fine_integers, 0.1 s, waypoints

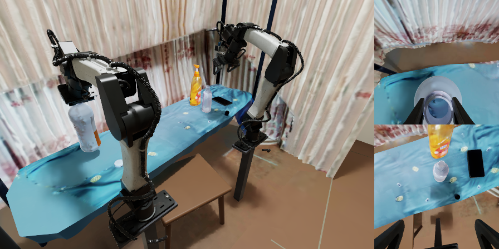R 272 -361 752, 49 -9 -86, -19 -98 0, 93. L 384 337 738, 73 5 -68, 7 -100 0, 36. Camera -357 444 1017, 64 -57 -52, -66 -75 0
27228,-36058,75226,29785,-2801,8032,9318,38364,33744,73789,-28568,-999,-12369,3626

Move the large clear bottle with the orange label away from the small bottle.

27178,-36064,75187,29763,-2784,8065,9376,37141,35705,71386,-28175,-1615,-12571,0
